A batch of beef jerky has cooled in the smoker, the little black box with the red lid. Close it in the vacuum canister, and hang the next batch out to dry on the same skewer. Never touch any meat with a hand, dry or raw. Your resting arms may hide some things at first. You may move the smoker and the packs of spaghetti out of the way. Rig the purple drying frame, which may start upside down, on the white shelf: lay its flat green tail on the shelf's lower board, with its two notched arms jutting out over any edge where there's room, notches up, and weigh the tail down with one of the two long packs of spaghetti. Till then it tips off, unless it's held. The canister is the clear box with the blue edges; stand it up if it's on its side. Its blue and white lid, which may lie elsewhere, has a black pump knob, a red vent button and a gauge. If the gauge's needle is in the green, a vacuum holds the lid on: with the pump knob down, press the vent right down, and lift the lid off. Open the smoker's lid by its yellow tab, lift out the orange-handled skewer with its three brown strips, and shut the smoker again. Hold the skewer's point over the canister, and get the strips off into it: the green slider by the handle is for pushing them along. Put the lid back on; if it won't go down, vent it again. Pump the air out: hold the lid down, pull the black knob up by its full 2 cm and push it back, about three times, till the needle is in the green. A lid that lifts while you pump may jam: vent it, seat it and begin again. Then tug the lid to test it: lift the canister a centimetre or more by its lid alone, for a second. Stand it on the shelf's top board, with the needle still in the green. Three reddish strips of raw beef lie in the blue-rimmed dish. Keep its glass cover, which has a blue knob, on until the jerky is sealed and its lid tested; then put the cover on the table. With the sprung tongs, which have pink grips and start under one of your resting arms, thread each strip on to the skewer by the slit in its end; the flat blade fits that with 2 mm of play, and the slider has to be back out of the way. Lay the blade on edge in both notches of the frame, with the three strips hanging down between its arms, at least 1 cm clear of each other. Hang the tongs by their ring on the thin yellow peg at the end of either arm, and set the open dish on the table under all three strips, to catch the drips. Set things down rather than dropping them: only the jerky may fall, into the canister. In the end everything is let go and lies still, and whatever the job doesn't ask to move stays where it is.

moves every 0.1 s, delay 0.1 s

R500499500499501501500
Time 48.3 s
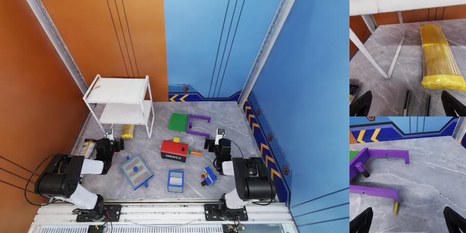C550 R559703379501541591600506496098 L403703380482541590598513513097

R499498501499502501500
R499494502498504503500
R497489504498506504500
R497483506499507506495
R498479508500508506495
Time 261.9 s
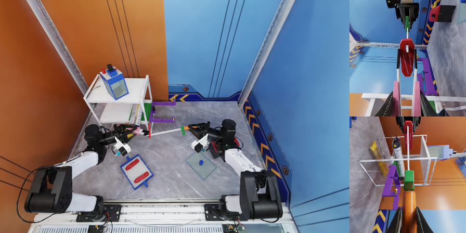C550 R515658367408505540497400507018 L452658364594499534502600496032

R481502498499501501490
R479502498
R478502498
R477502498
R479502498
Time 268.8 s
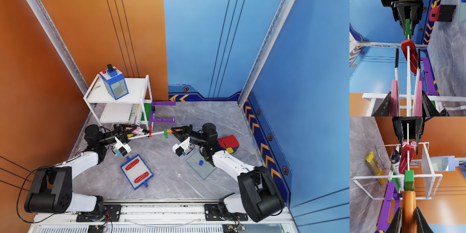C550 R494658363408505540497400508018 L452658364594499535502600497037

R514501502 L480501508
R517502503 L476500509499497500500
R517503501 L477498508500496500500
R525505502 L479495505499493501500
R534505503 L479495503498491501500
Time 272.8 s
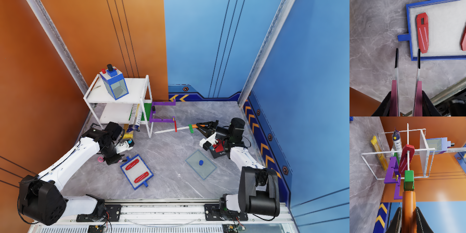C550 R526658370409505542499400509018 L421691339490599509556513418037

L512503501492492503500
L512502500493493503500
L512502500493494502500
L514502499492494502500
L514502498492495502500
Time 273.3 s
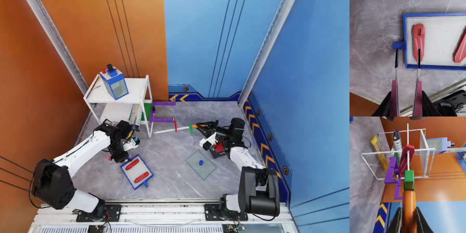C550 R526658370409505542499400509018 L427694341488599500563508423037

L510500497493496502500
L508499496494497501500
L506499496494497501500
L506499497493498501500
L507500497493498502500
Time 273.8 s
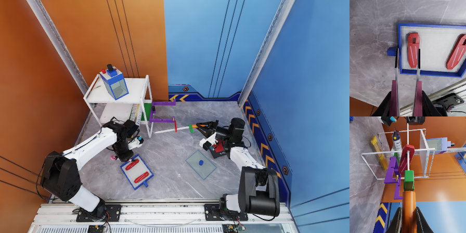C550 R526658370409505542499400509018 L431695342488599495567505426037

L507500496493498502500
L507499495493499502500
L504498495494499502500
L501497495495500502500
L498497494496500502500
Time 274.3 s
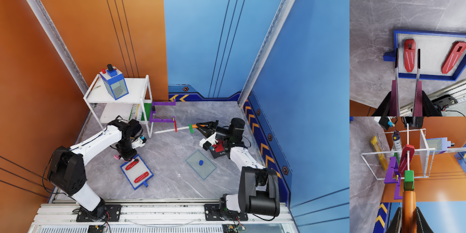C550 R526658370409505542499400509018 L435697343487599492568503427037

L498496494496500502500
L498496494496501502500
L498497494496501502500
L498497495496501501500
L498499496497501501500
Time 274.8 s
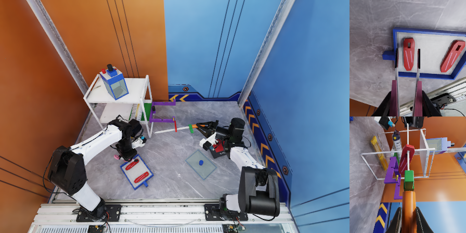C550 R526658370409505542499400509018 L435696342487599490569502427037

L498499498
hold
hold
hold
hold
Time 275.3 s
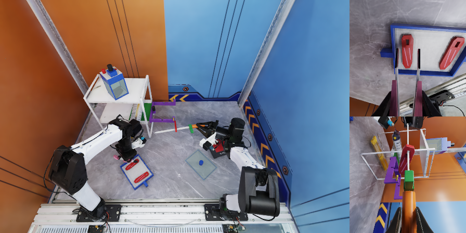C550 R526658370409505542499400509018 L434696341486598488569501427037

L499504500501500501500
L498507499503500502500
L498510499503500501500
L498513499503500501500
L498513501503499501500
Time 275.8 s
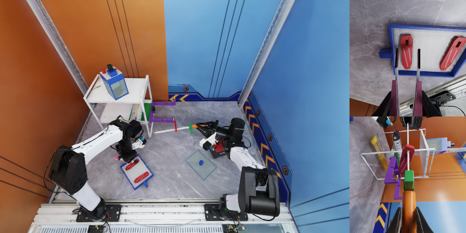C550 R526658370409505542499400509018 L434697341486598487568501427037

L499512502503499501500
L499510502503499501500
L498511501503499501500
L498512501
L498511501
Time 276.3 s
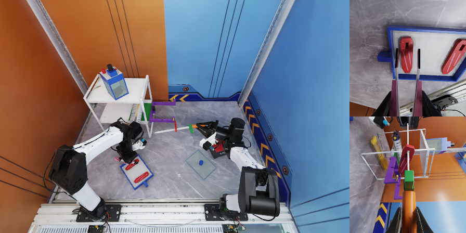C550 R526658370409505542499400509018 L434700341486598488568501427037

L498508501
L498507501
L497506500
L497506500
L497506499
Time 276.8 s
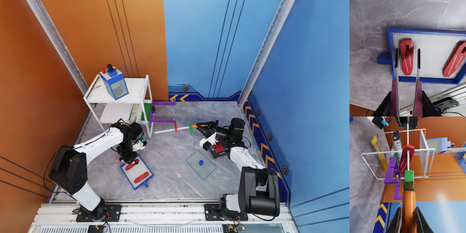C550 R526658370409505542499400509018 L434701341486598489568501427037

L498504500
L499502501
hold
hold
hold
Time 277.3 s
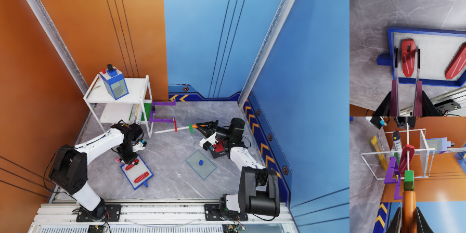C550 R526658370409505542499400509018 L434703341485598490569503427037

hold
hold
L500499499500501500486
L500499499500501500486
L500499499500501500491
L500499499500500500492
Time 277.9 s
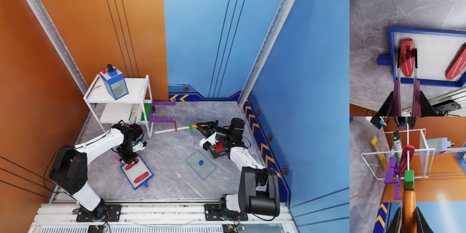C550 R526658370409505542499400509018 L434703341485598490569504427031

L500499499499500500492
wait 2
L500494499
L499490499
L498479498503500497490
L497469498506500493490
L498465499509500491490
L499467499508501490490
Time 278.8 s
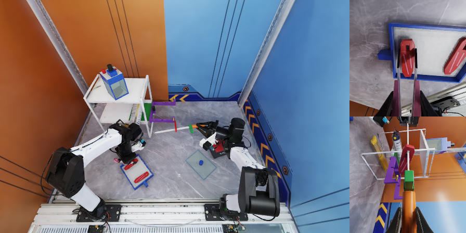C550 R526658370409505542499400509018 L433699340486599493568504427031

L499480500504501493490
L500490501501501496490
L502495502500501497490
L503495503501500497490
L503495504501500497490
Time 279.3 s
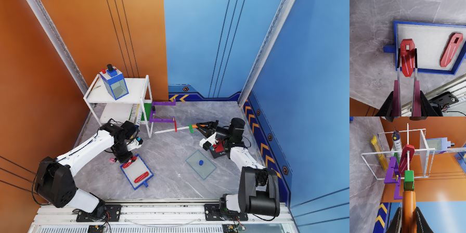C550 R526658370409505542499400509018 L432693339491600498568505427031

L503495504501500497490
L502495504
L502496504
L502497502
L501498501
hold
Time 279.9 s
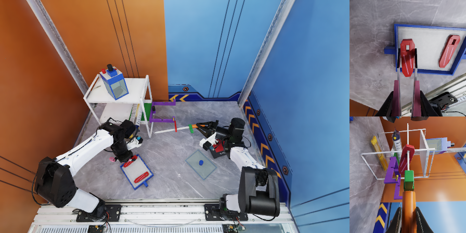C550 R526658370409505542499400509018 L432692340493600498568503427031

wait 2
L500495500502501497490
L500491500504502494490
L500483499507504488490
L501479499510505484490
L503479498512508481490
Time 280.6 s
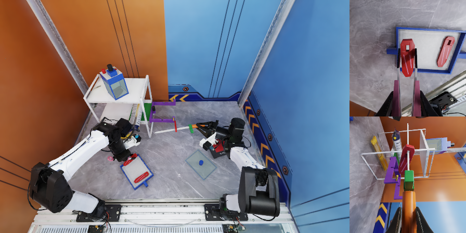C550 R526658370409505542499400509018 L432687340500600504568502426031

L505482498512510480490
L508485500513512481490
L510485503514513481490
L511485506516514481490
L512484508518514481490
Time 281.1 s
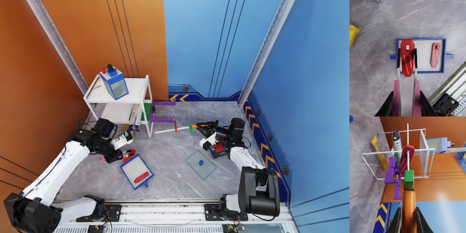C550 R526658370409505542499400509018 L431677338523595519562501421031

L513484510520515482490
L514484511521516483490
L515484513522516483490
L515483514523516484490
L515483515525517485490
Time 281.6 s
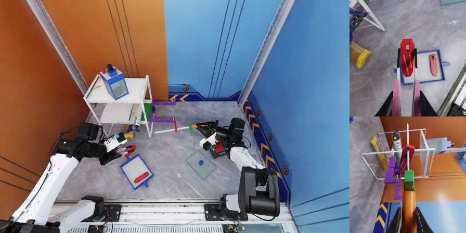C550 R526658370409505542499400509018 L431671339543583535552508415031

L515482516526517486490
L515482517527517487490
L515482517528517487490
L515482518529517488490
L515481518530517489490
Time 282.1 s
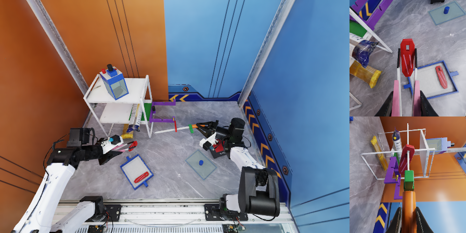C550 R526658370409505542499400509018 L433667341559566546542524412031

L515480518531517491490
L514480518532517491490
L513481518533517492490
L513481518533516493490
L513481517533516495490
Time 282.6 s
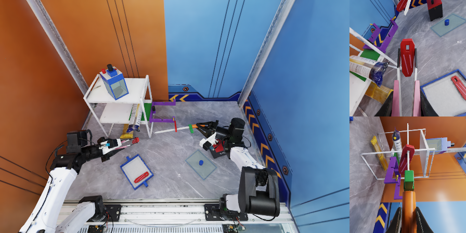C550 R526658370409505542499400509018 L436664346572546553532546417031

L513481517534515496490
L512482517534515497490
L511485517533514497490
L511486517533514498490
L511487515534514499490
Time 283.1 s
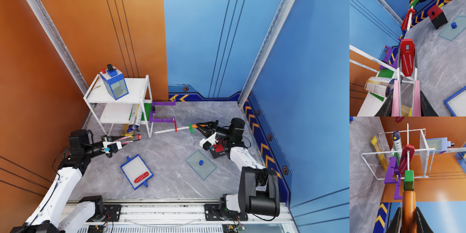C550 R526658370409505542499400509018 L439661352580526554523570432031

L511487514534513501490
L511487513535513501490
L511488513535512502490
L512490512535512503490
L513492510535512504490
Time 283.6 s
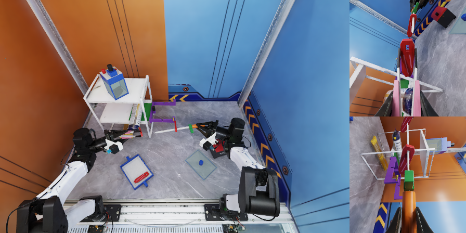C550 R526658370409505542499400509018 L441660359586510550516588455031

L513492509535512504490
L514494508532510504490
L515494506529509504490
R496500500 L516492502522507503490
R492500499 L516490500517504502490
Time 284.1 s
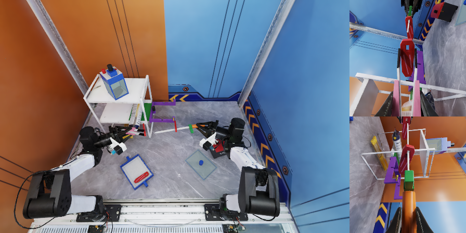C550 R526658370409505542499400509018 L445661365591501542508598480031

R490500499 L511489500512502501490
R488500498 L507492501509501500490
R490500498 L503494502506500500490
R491499499 L502495503505500500490
R492498499 L502496503505500500490
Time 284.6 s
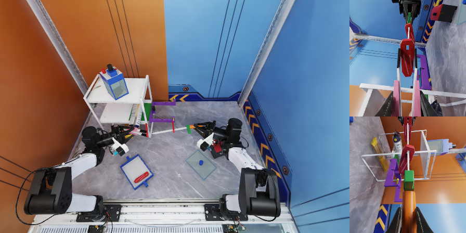C550 R523658369409506541498400509018 L448660364592499538506599489031

R491498499 L502496502504500500490
R494498499 L502497502503500500490
R496498499 L501498501
R499497500 L500498502
R499497500 L500500501
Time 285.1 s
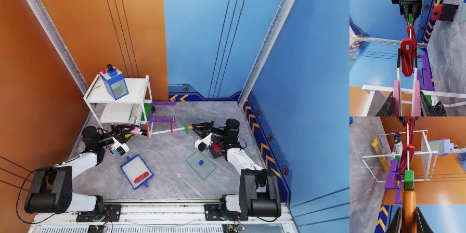C550 R521659369409506542498400509018 L449659364593498538506600492031

R499496500
R499497500
R499497499
R499497499
R499498499
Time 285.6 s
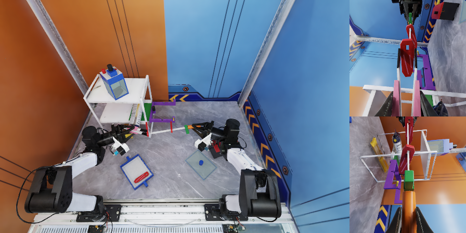C550 R520658369410505542498400509018 L449658364592498538506600493031

hold
hold
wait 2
R498501500 L502501499
R497501499 L503501498500501500490
R494501498500498500490 L506501497500502500490
